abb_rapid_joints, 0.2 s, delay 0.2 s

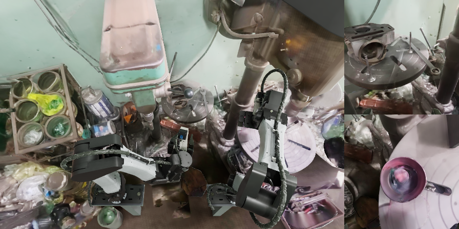R joints -22 64 50 -44 -6 -10, 267 -330 97, 51 -10 -85, -19 -98 0, 93. L joints -78 88 24 42 -60 -18, 210 -43 81, 94 -27 -19, -28 -96 -1, 51. Camera -184 -11 817, 56 3 -83, 1 -100 -3
T_ROB_R: MoveAbsJ [-22.4,64.2,49.7,-44.5,-5.8,-9.6], vmax, fine, tool0;
T_ROB_R: g_MoveTo 93.2;
T_ROB_L: MoveAbsJ [-77.6,88.1,23.9,42.3,-59.9,-18.2], vmax, fine, tool0;
T_ROB_L: g_MoveTo 50.9;

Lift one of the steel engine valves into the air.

T_ROB_R: MoveAbsJ [-19.6,65.6,49.3,-43.6,-19.2,-1.6], vmax, fine, tool0;
T_ROB_L: MoveAbsJ [-71.5,90.5,28.8,33.2,-58.7,-24.6], vmax, fine, tool0;
T_ROB_L: g_MoveTo 50.1;
